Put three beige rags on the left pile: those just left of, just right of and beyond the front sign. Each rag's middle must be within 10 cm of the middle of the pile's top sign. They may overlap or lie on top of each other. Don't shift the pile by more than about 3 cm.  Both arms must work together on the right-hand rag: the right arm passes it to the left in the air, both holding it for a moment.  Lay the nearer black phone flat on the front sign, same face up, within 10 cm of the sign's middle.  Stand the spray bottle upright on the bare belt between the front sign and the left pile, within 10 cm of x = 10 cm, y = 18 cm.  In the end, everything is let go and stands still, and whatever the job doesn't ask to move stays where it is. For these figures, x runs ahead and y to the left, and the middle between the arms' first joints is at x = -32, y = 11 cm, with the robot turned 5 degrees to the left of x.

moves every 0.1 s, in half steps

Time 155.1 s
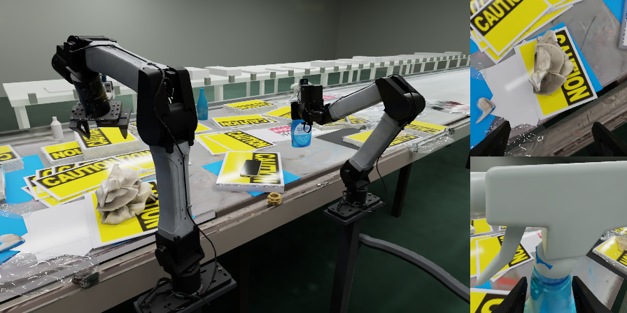C521 R569563565500508600600494500052 L421557449492586551599503510090

R431410455521478516490
R453406467524486520490
R456402467523486522490
R453398463524486524490
R439396456523482526490
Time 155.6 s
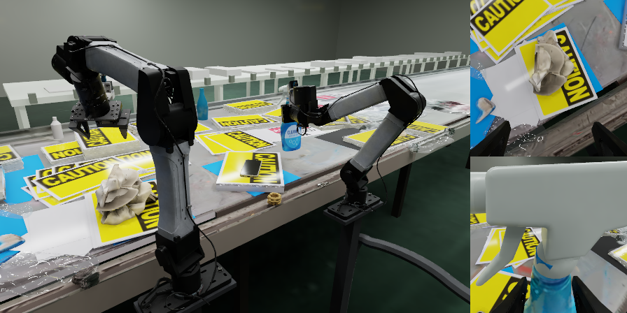C521 R556564558485511598598491516052 L420558449492586551599503511090

R449396463525484527490
R450396466522486528490
R448400465522486528490
R433398458520482529490
R444404468520484529490
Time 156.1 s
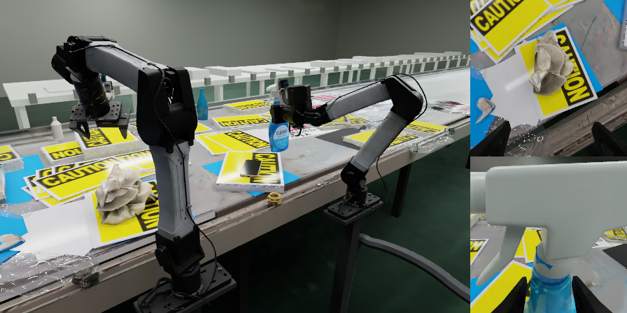C521 R543562550470510595595491530052 L420558449492586551599503511090

R445404470517486530490
R442406469517486530490
R425404461516480532490
R440404468516484532490
R441402471515484534490
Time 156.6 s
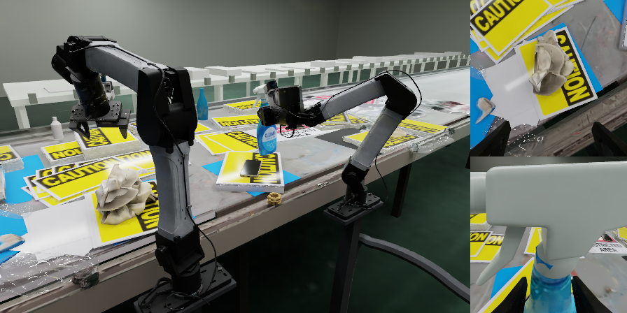C521 R531562543459511591590490542052 L420558449492586551599503511090

R435400470515484535490
R419398461515480535490
R435400468515482535490
R437398469514482537490
R434398472514482537490
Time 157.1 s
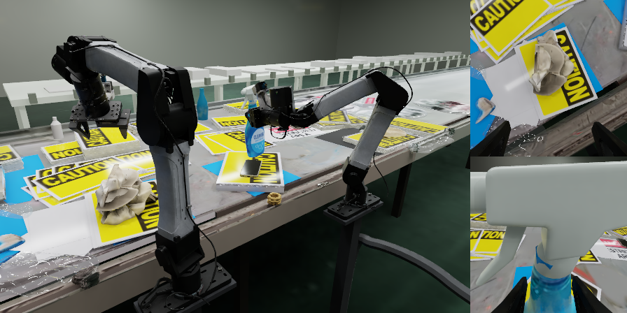C521 R519562537449511585585490552052 L420558449492586551599503511090

R417398464512480536490
R431398468511482538490
R430398466511482538490
R429396467511482538490
R416396463509478537490
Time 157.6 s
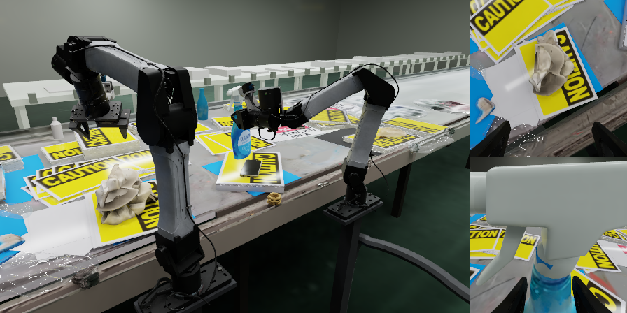C521 R505562531440511579578490561052 L420558449492586551599503511090

R431396468508482539490
R432396466508482539490
R428394465508480539490
R413394460507478538490
R430394466507480538490
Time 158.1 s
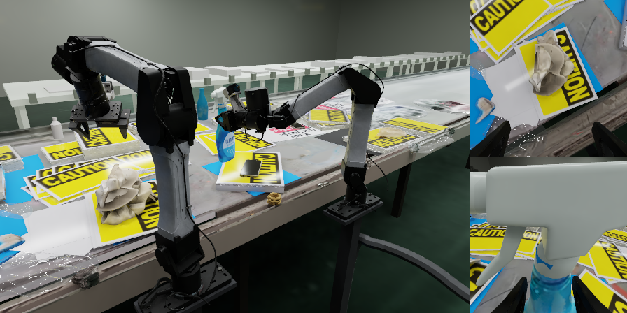C521 R490563525430512571570490571052 L420558449492586551599503511090

R429394463506480540490
R427396462506480540490
R413396460506478540490
R434394465506482540490
R435402464506480540490
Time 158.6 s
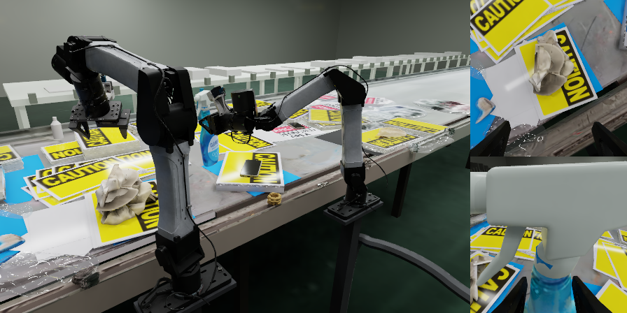C521 R477565519423513562561491578052 L420558449492586551599503511090

R435408464506482540490
R437406469505484542490
R440426468505484542490
R446438469505484542490
R458450476505490542490
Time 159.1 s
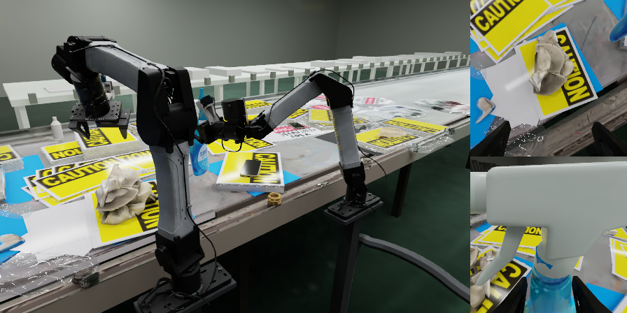C521 R468573515418514555555491583052 L420558449492586551599503511090

R468460483504492544490
R480458486504496544490
R487458490505496542490
R493460492503498537490
R493458492500498533490
